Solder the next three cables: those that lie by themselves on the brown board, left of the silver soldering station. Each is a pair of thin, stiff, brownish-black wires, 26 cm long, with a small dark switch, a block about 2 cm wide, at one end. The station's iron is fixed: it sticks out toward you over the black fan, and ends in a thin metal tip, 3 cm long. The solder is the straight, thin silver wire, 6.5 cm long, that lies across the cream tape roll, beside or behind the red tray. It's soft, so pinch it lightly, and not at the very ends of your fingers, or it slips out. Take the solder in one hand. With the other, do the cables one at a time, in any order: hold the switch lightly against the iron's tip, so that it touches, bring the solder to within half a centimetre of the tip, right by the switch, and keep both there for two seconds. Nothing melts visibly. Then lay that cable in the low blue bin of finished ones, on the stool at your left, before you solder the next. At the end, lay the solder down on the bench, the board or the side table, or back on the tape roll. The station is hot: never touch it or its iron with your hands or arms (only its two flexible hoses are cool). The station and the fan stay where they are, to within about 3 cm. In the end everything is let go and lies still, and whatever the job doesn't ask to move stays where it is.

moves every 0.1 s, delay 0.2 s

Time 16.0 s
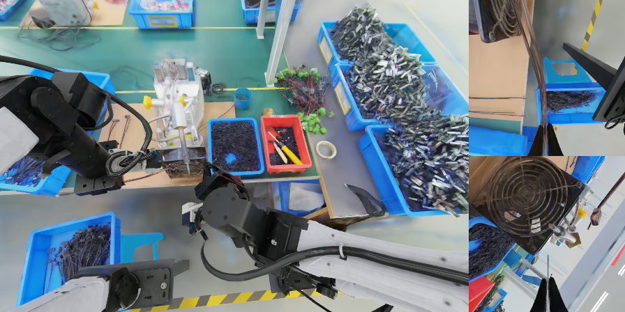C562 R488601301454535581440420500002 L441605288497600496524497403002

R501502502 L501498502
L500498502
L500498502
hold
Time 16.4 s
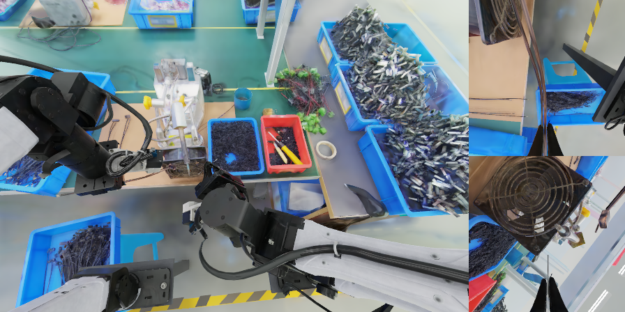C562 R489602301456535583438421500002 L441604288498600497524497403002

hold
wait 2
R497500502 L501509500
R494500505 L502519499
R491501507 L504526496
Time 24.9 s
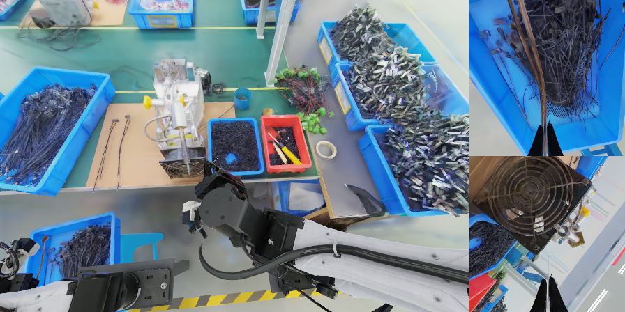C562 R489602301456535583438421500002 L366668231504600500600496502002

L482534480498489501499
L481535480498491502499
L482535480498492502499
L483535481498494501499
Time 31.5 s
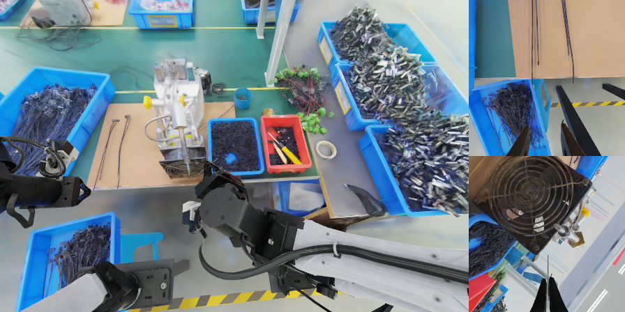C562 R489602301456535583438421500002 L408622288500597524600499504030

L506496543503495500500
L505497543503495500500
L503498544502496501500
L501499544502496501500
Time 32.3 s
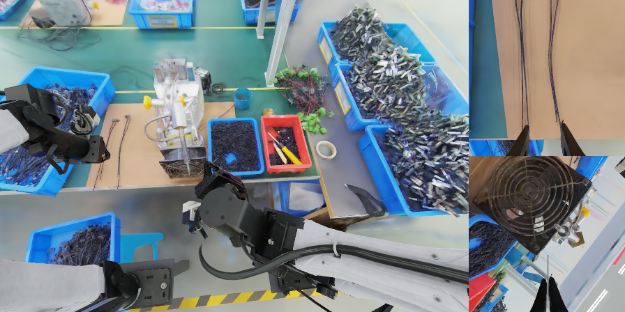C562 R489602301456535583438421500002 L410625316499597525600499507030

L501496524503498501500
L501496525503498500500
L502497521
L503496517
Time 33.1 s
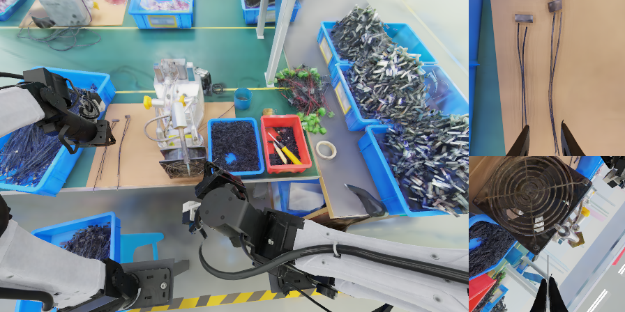C562 R489602301456535583438421500002 L409627328499596526600499508030

L504496513
L504496509
L504496506
L504496503
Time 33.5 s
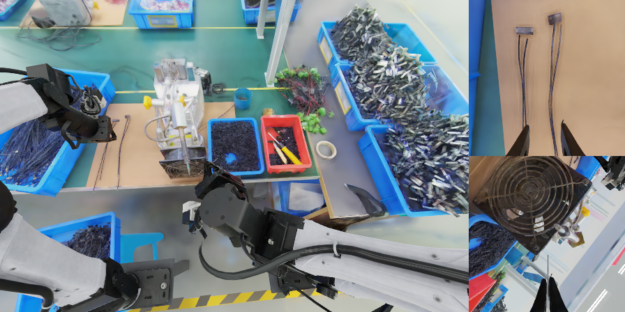C562 R489602301456535583438421500002 L409627331499596527600499508030

L505496503
L505495503
L504495503
L503495503
L501496502
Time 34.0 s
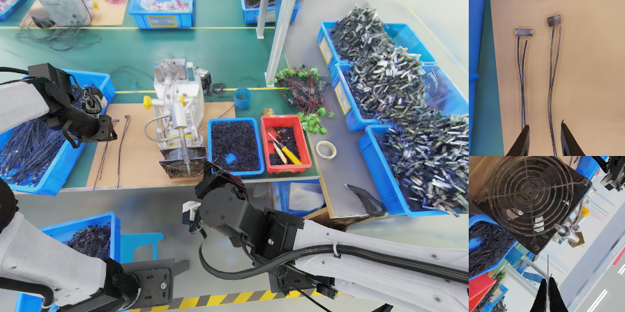C562 R489602301456535583438421500002 L409627332499596527600499508030

L501497501
L501498500
L500498501
L500498501
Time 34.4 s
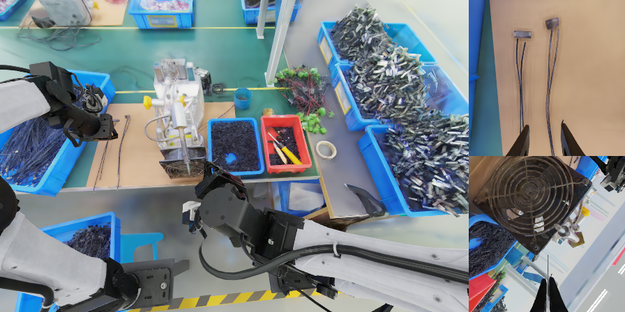C562 R489602301456535583438421500002 L410626332498596527600499509030

L500498501
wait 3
L500505498492500500500
L501511496485499499500
L500522497481498499500
L499532495479498499500
L498533495483498499500
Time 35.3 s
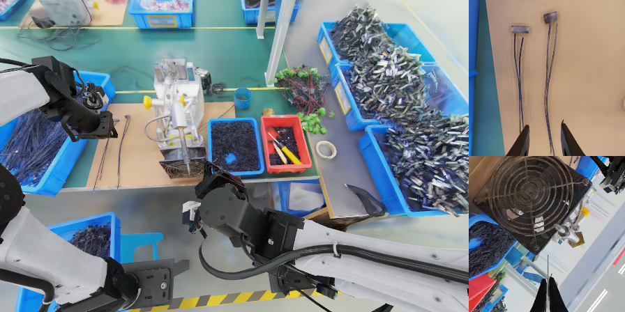C562 R489602301456535583438421500002 L410625332499598520600499509030

L498530497488498500500
L498525497492498500500
L499522497494499500500
L500519497496499500500
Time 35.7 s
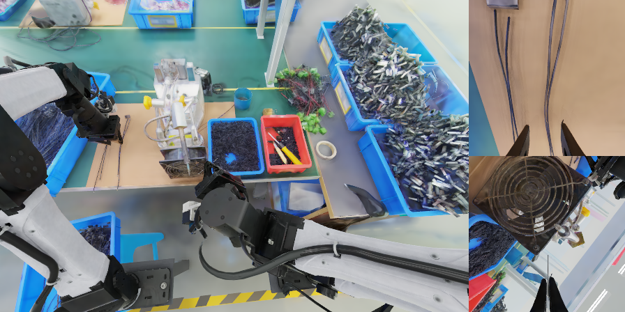C562 R489602301456535583438421500002 L410634331501600502599499511030

L500517497497499500500
L501514496
L500513496
L501513495497500499500
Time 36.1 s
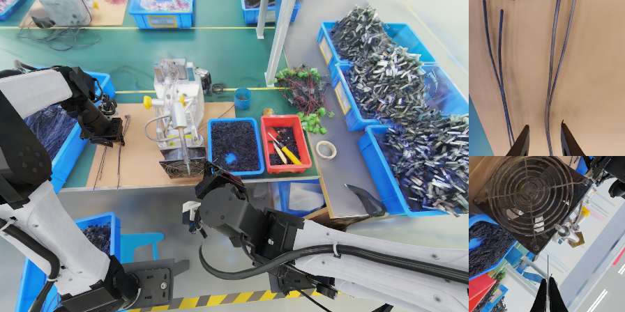C562 R489602301456535583438421500002 L410637331500600499599500512030

L501513495497500499500
L501513495497500499489
L501513495497500499489
L501511495497500499494
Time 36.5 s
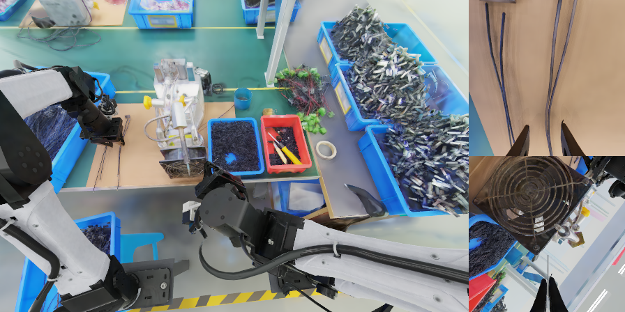C562 R489602301456535583438421500002 L410637331500600499599500512027

L501508495
L501504496
L501503497
L500502497499500500481
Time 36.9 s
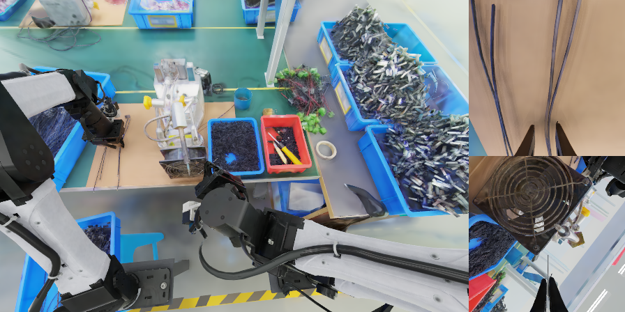C562 R489602301456535583438421500002 L410639330501600497599500512019

L500502498499500500481
L500502498
L499502498
L499501498
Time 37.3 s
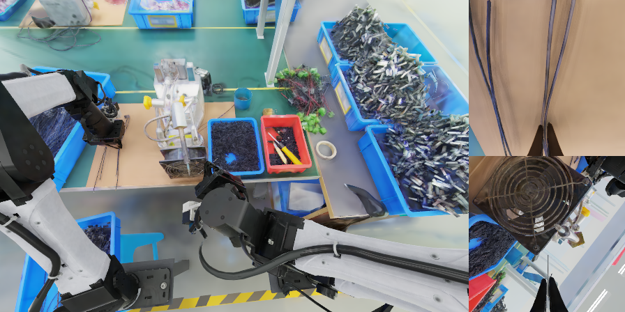C562 R489602301456535583438421500002 L411640330501600497599499512002

L500502498
L499492499
L499482499
L499464500500501500498
L498447505503502501498
L499438503507507502498
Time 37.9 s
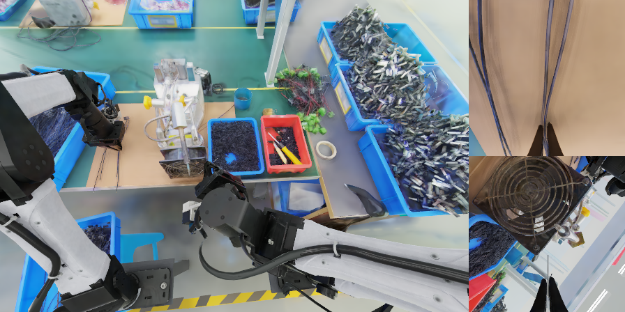C562 R489602301456535583438421500002 L411639327502600492599499512002

L501433496510511502498
L504438487511515502498
L506447480510518501498
L508461470506519500498
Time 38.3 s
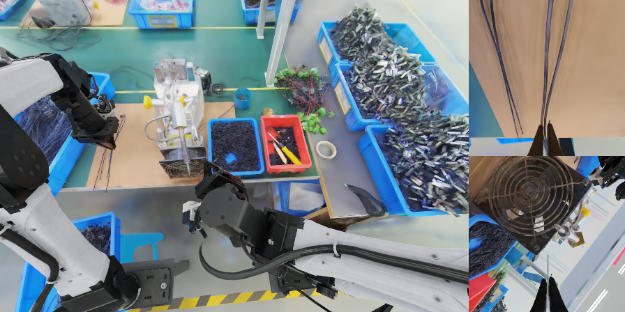C562 R489602301456535583438421500002 L412627323502599490600499507002

L509469467505520500498
L509471466505520500498
L509469467506521500498
L508469467506521500498
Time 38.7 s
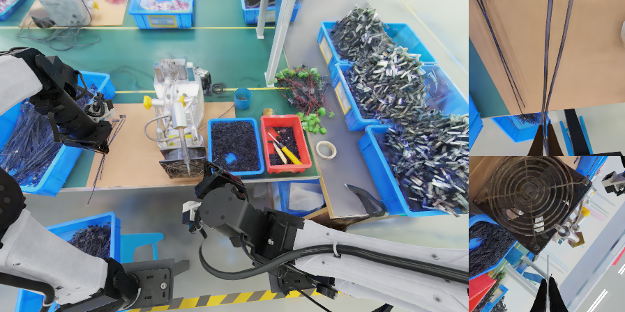C562 R489602301456535583438421500002 L416619313501600492599498490002

L508470466505521500498
L509472469505523500498
L511474472505525500498
L513477477505527500498
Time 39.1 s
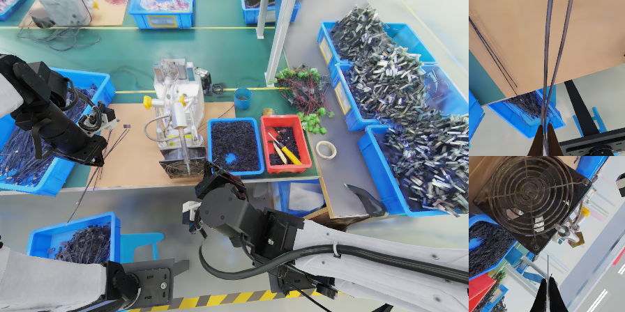C562 R489602301456535583438421500002 L419612301501600492596497471002

L515480482505528500498
L516483487505529500498
L518484491505530499498
L518486494504529499498
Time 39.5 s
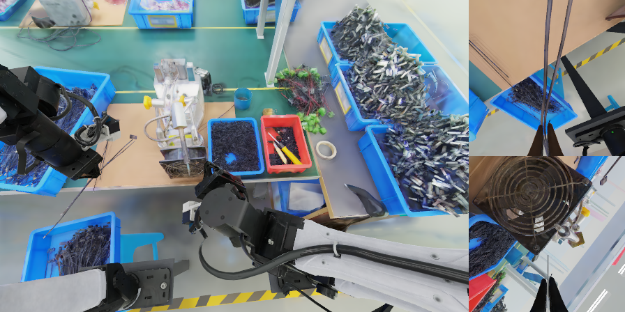C562 R489602301456535583438421500002 L422608294500600493588497453002

L518486496504529499498
L519488498504529499498
L519488499504529499498
L518489500504528498498
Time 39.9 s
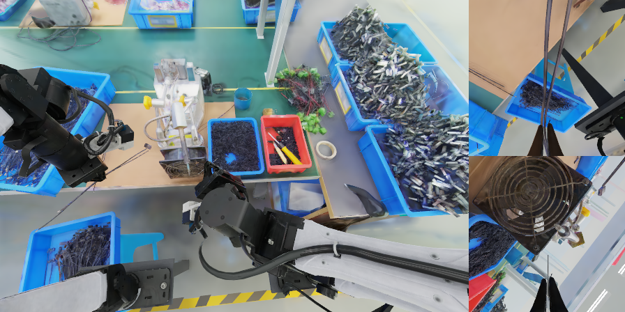C562 R489602301456535583438421500002 L428607291498600493569496428002

L517489500504526498498
L514489500504521498498
L513489501504518498498
L512490501505517498498
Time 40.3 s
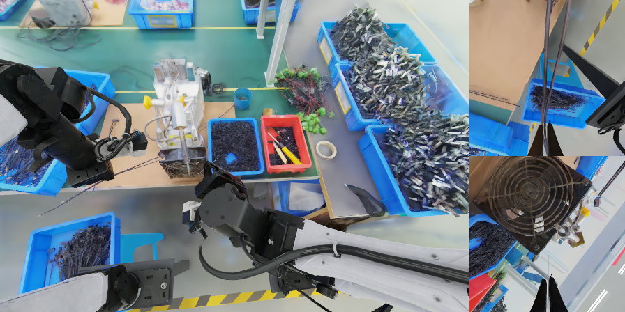C562 R489602301456535583438421500002 L433606292498600494549496413002

L512490502505517498498
L510490501504513498498
L510490502504512498498
L510490503505511498498
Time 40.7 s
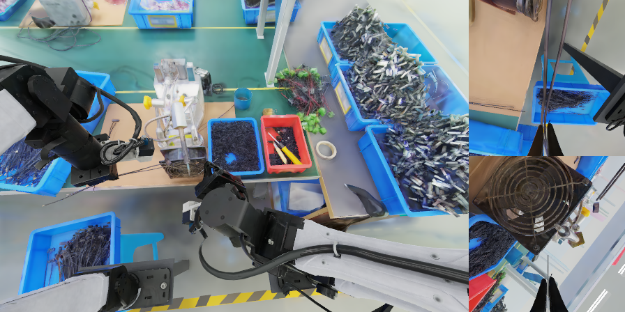C562 R489602301456535583438421500002 L435606292497600494536495407002

L508490503505509498498
L506490501504506498498
L505490501504504498498
L505490501504504498498
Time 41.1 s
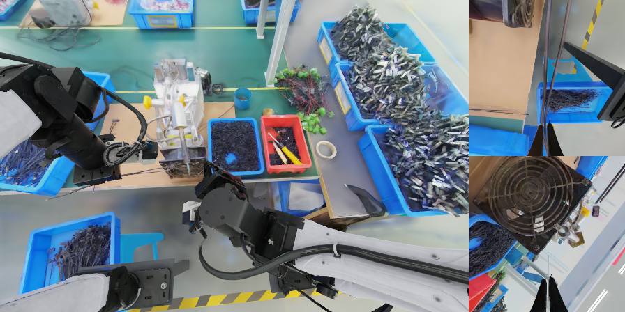C562 R489602301456535583438421500002 L437606292497600494527495404002

L505490502504503498498
L505490502505503498498
L504490502505502498498
L504491502504501498498
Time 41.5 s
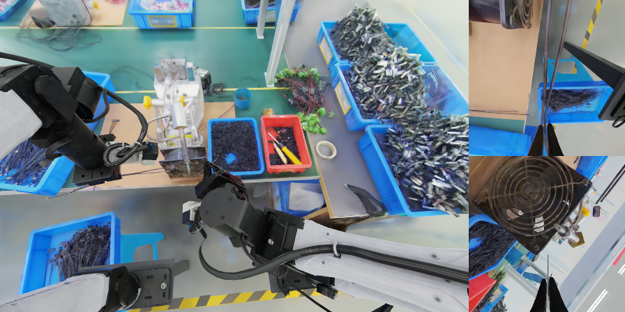C562 R489602301456535583438421500002 L437606292497600494526495403002

L503495502
L502497502
L501497502
L500497502
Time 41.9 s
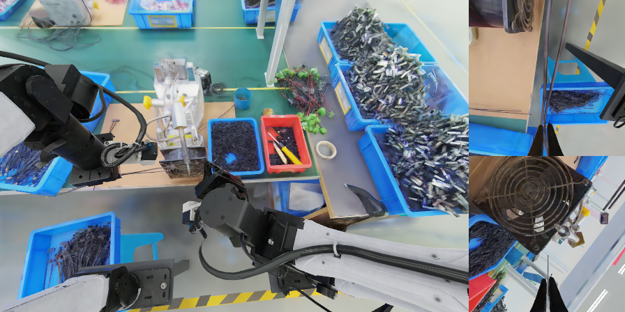C562 R489602301456535583438421500002 L438605292498600497524498403002

L500498502
hold
hold
hold
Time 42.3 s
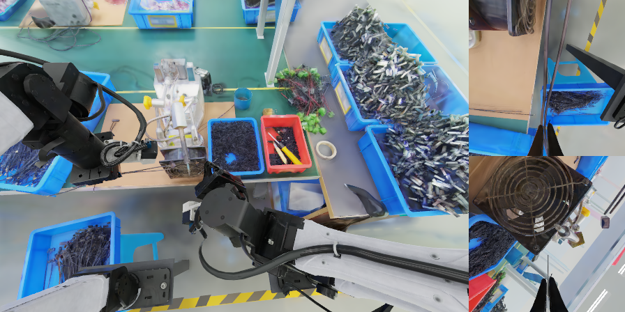C562 R489602301456535583438421500002 L438604293499600498524498403002

hold
R497501502 L501510499
R494501505 L502519498
R491502507 L505527495
R489501508 L507529491497500500498
R488498507 L507524492497499500498
R488494508 L506518493497498500498
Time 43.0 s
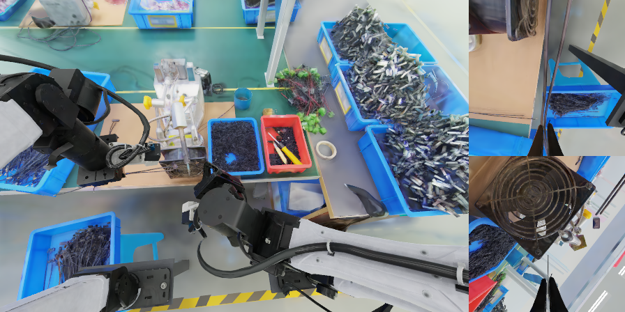C562 R488604301456536582437422501002 L439608294499600500523500403002

R488495508 L506514495497498500498
R489495507 L506511495497498500498
R490495506 L506509495497497500498
R491495505 L506509495497497500498
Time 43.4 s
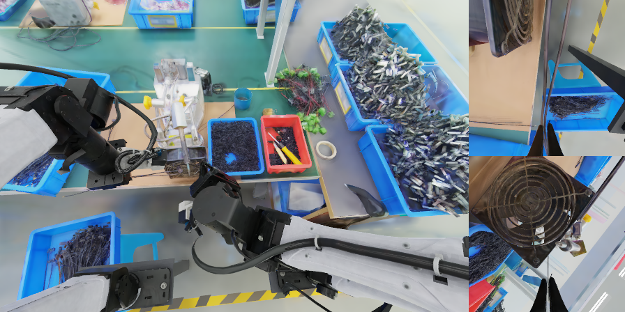C562 R486605302456536582437422501002 L441611293499600500521500402002

R491494505 L506508496497497500498
R493494505 L506507496497497501498
R494493505 L505507497497497501498
R494493505 L504507497497497500498
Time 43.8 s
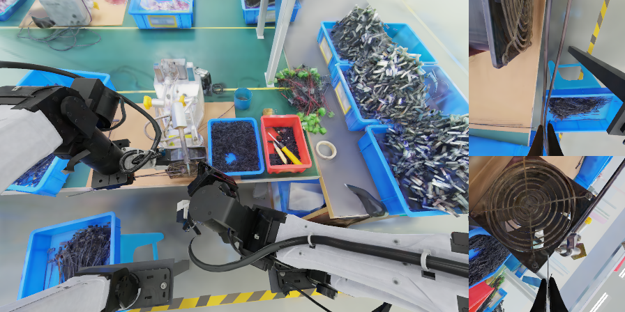C562 R485605303456536582437422501002 L443611293499600500521500402002

R494493504 L503506498497497501498
R494493504 L503506498497497501498
R496495504 L503506499498497501498
R498498502 L501506499498497501498
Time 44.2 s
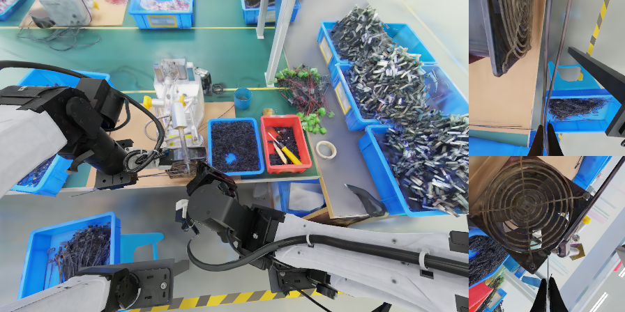C562 R484605303456536582437422501002 L445611293499600500522500402002

L501506498497497501498
L500506498497497501498
L500506499498498501498
L500506499
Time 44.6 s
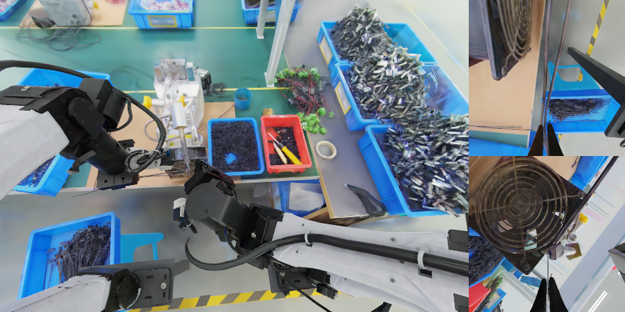C562 R483604303456535583438421500002 L445611293499600500522500402002

L499505499
L499504499
L499503499
L499503499
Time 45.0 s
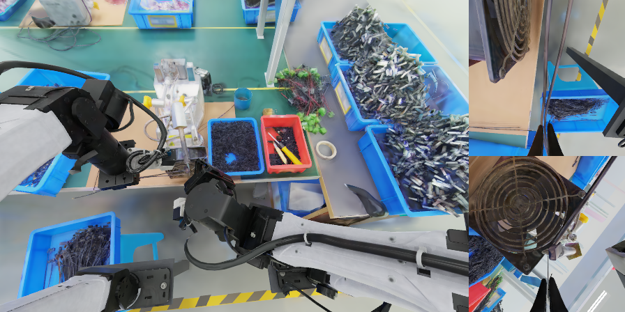C562 R483604304456535583438422500002 L445612293498600498523499403002

L499503499
L499502499
L499502499
L499502499
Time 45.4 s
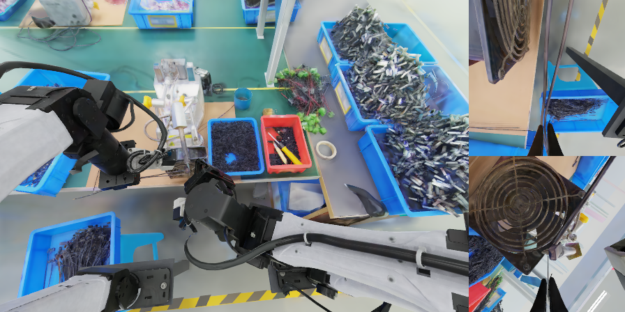C562 R483604304456535583438422500002 L446612293498600498523498403002

hold
hold
hold
hold
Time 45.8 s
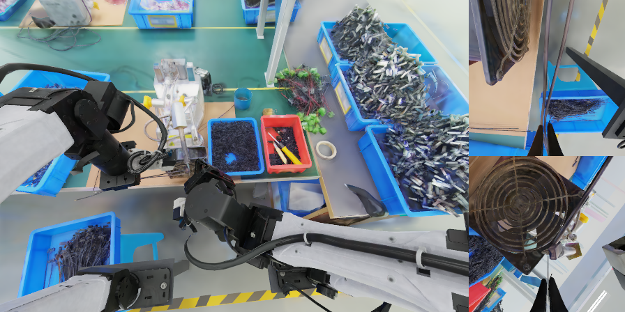C562 R483604304456535583438422500002 L445613293498600498524498403002

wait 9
R507498497 L490498497500500500498
R513497494 L480498494
R518495492 L469498489500497500498
R522497491 L463496484501496500498
R518504492 L463496480502493499498
R513508494 L464497478502492499498
R510510496 L466499476502490500498
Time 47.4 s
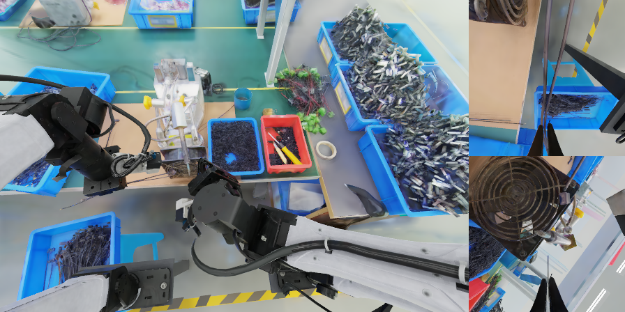C562 R486600302455533583440420499002 L436614289498600496531496405002

R509511496 L467501475502489500498
R509510496 L467501475503488500498
R507507497 L466501477503488500498
R504503498 L467501477503488500498
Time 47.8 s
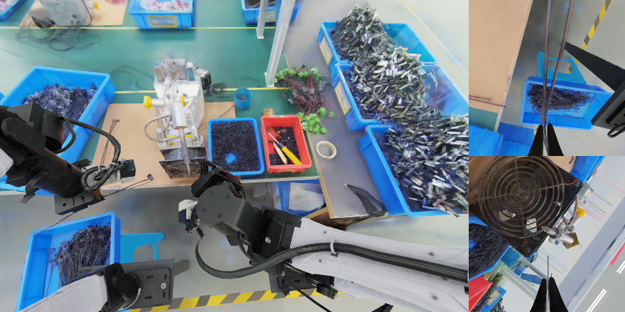C562 R487601302455534583439421499002 L424616280500600495546496411002

R502501499 L467501477502488500498
L467501477502488501498
R502500500 L467501477503488501498
L467503476502488501498
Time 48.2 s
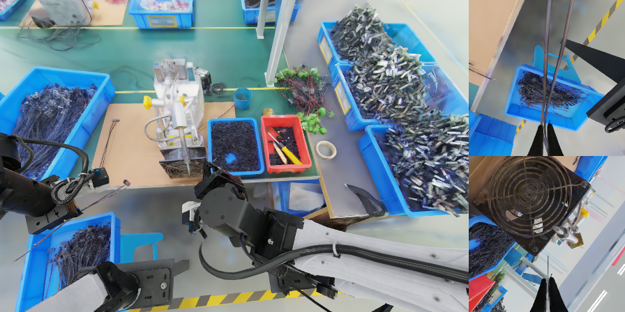C562 R488602301455535582438421500002 L412617272501600495562496422002

L468504476501488500498
L468507476501487499498
L468508476501487499498
L467508476501487500498
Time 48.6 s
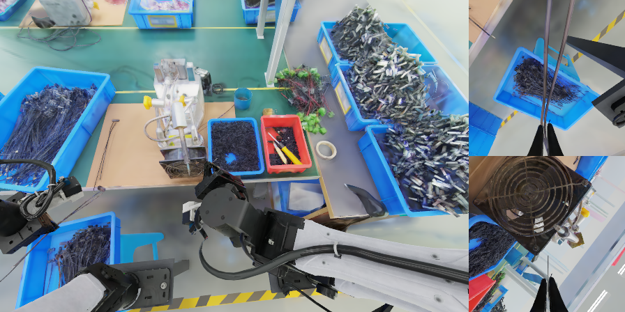C562 R489602301456535583438421500002 L402619265500600497574498433002

L467508477501487501498
L466510478502487501498
L465510479502486502498
L466512479502486502498
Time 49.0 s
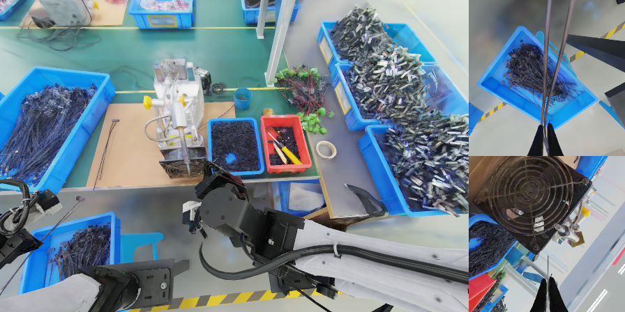C562 R489602301456535583438421500002 L392625255503600496586495450002

L466513480502486503498
L467515480502486502498
L468517480502485502498
L469520481502484502498
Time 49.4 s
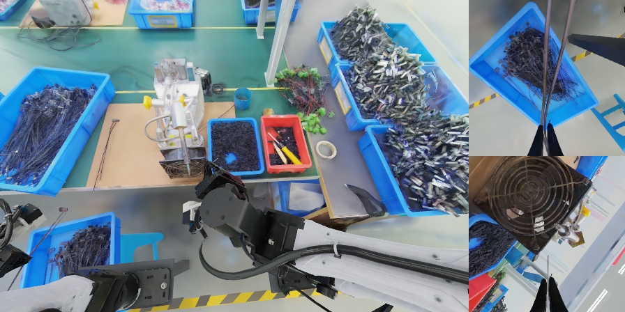C562 R489602301456535583438421500002 L383632247504600496593495465002

L471522481501484503498
L474524482501484502498
L476526482501484502498
L478528482501484502498
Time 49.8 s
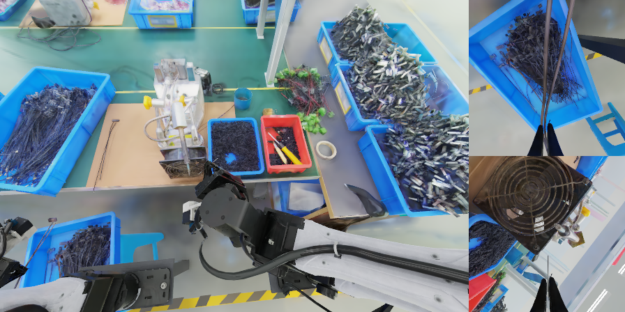C562 R489602301456535583438421500002 L376641241504600497597496478002

L479529483501484502498
L481530483501484502498
L482531484501485501498
L482532483501485501498
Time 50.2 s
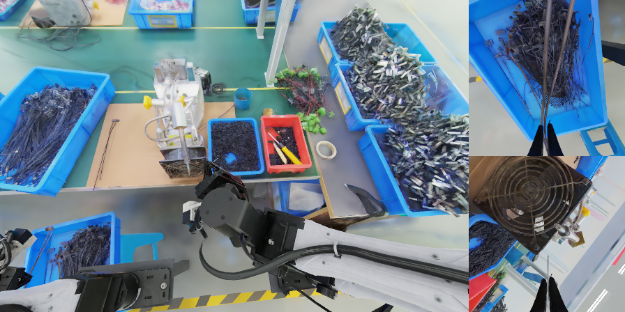C562 R489602301456535583438421500002 L371654235503600497600496495002

L481532483501485502498
L481532483501485502498
L482532483501485502498
L481533484501487502498
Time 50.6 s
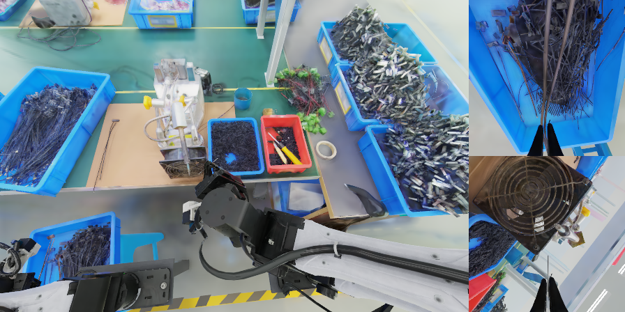C562 R489602301456535583438421500002 L368667230504600497600496509002

L482534484501488502498
L482535484501490502498
L483535484501491501498
L483534485501493501498
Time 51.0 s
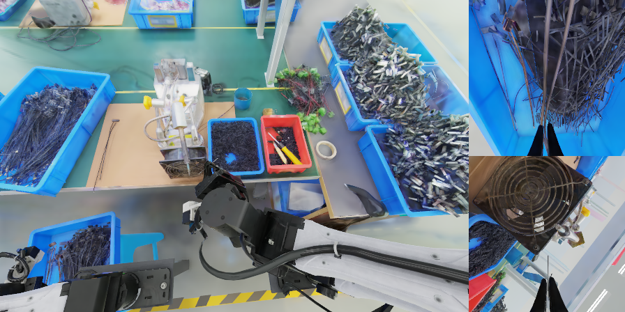C562 R489602301456535583438421500002 L365680226504600497598497521002

L483531486501494502498
L486521489501496502498
L487517490501497502498
L486515491501498503498
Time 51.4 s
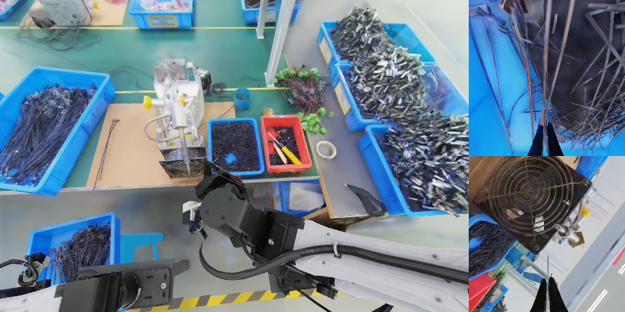C562 R489602301456535583438421500002 L362692222505600498596496526002

L486515491501498503498
L490513492
L491509493
L492507494
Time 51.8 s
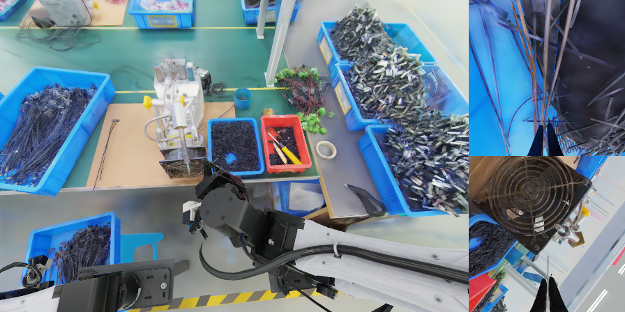C562 R489602301456535583438421500002 L361698220504600498596497528002

L491507494
L490508493
L490508493
L490508493
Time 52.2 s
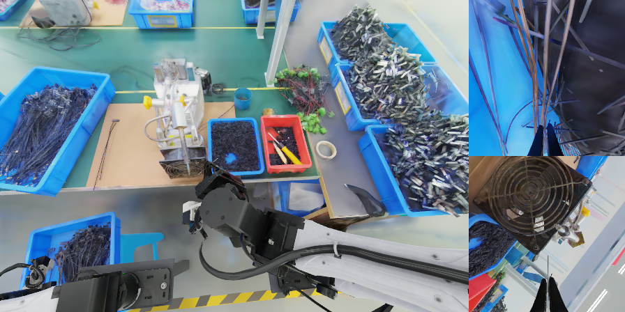C562 R489602301456535583438421500002 L361700220505600498596496529002

L490505494
L490503494
L490502495
L490501495501500502529
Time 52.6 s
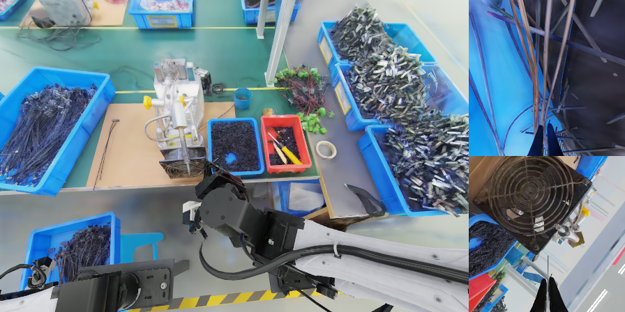C562 R489602301456535583438421500002 L360703219505600498596496529002

L491501495501500502529
L491500495501500502517
L496501497
L498501500
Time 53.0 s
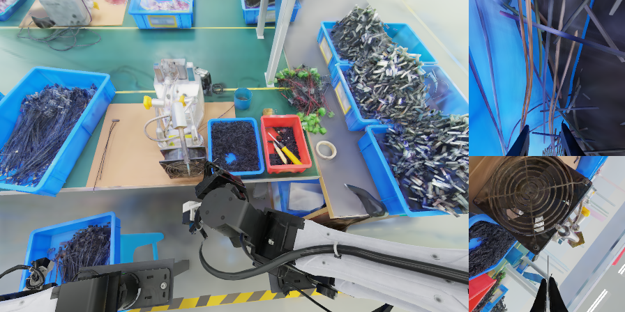C562 R489602301456535583438421500002 L359703218504600497595497530030

L498500501
L499499502
L499499501
hold
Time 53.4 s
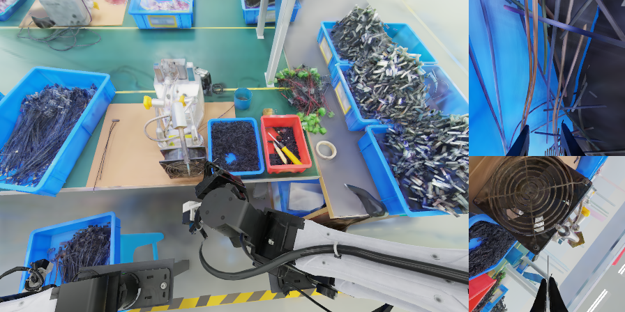C562 R489602301456535583438421500002 L358703217503600498596498529030

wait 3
L500489500
L499478500
L499459500
L496441500
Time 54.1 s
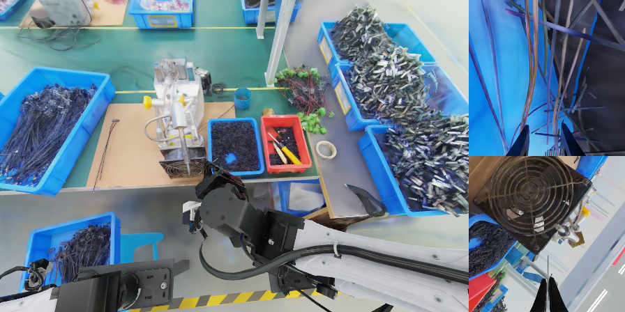C562 R489602301456535583438421500002 L358703218503600498596498529030

L497427505501501505500
L501424511502502506500
L513428520503503505500
L521433526504504504500
